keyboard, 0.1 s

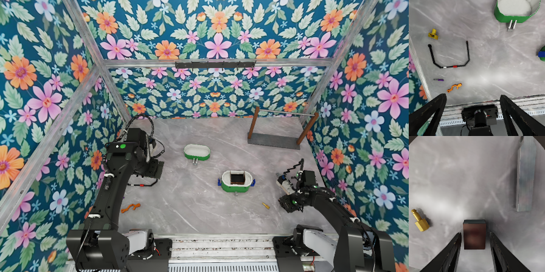R 376 869 298, -10 97 23, 91 0 41, 48. L -229 682 361, 4 97 25, 99 0 -16, 88. Camera 888, -1 78 63, 100 1 0

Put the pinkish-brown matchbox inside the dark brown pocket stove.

R> f1 s1 x5 L> x1
